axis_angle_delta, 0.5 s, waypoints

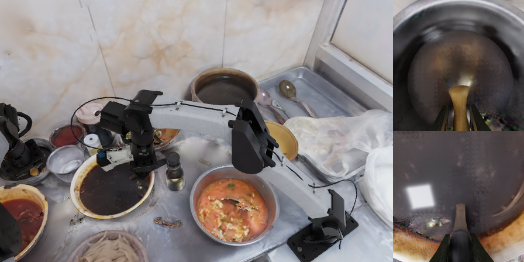R 377 4 66, 4 16 -99, 97 -25 0, 25. L 572 284 43, 32 5 -94, 23 -97 3, 27. Camera -74 84 710, 58 -34 -74, -50 -87 0

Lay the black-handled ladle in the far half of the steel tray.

right position: 1.1 1.0 7.6; rotation: 0.97 -0.26 0.02 14.3; gripper: 0.0
left position: -2.2 -0.6 6.0; rotation: 0.26 -0.97 -0.02 7.1; gripper: 0.0
